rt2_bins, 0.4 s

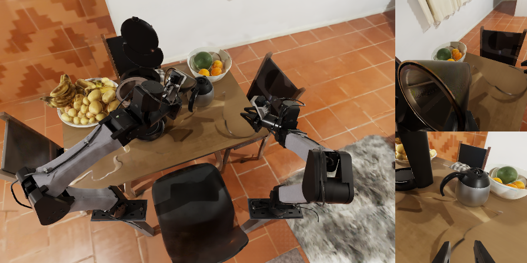R 356 -202 169, 63 73 -28, 77 -63 9, 27. L 302 67 343, 81 -46 -36, -55 -81 -20, 11. Camera -186 19 885, 53 -2 -85, -1 -100 2

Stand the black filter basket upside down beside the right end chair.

0 150 119 116 155 177 124 166 136 99 107 72 142 138 255
